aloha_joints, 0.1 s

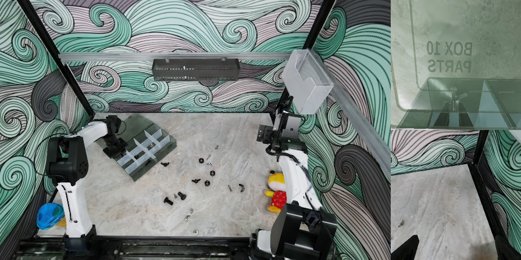R joints -14 78 66 -27 -3 -2, 400 -400 245, 76 -15 -64, -20 -98 0, 92. L joints 1 126 95 -59 0 -49, 414 309 27, -1 -1 -100, 76 -65 0, 11. Camera -109 -85 866, 64 1 -76, 1 -100 -1
[0.013, 2.208, 1.658, -1.034, -0.006, -0.863, 0.13, -0.250, 1.366, 1.149, -0.467, -0.044, -0.032, 1.00]

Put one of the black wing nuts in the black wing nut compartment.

[0.011, 2.166, 1.776, -1.193, -0.005, -0.865, 0.11, -0.250, 1.366, 1.149, -0.467, -0.044, -0.032, 1.00]
